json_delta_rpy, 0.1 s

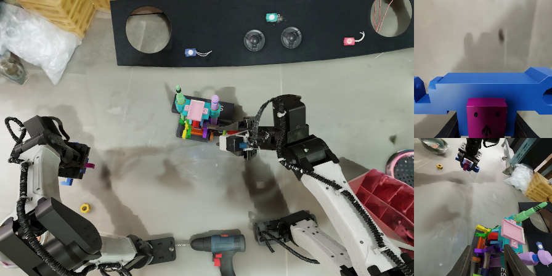R 272 -48 246, 30 86 -41, 89 -10 45, 37. L 296 396 82, 5 14 -99, 97 -26 1, 52. Camera 87 17 829, 30 -5 -95, -15 -99 0

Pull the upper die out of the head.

{"right": {"position": {"x": -4.8, "y": 24.4, "z": -4.0}, "rotation": {"roll": -0.4, "pitch": -6.2, "yaw": 3.3}, "grip": 0.38}, "left": {"position": {"x": 1.8, "y": -6.7, "z": 3.0}, "rotation": {"roll": 0.1, "pitch": 0.1, "yaw": -0.9}, "grip": 0.11}}
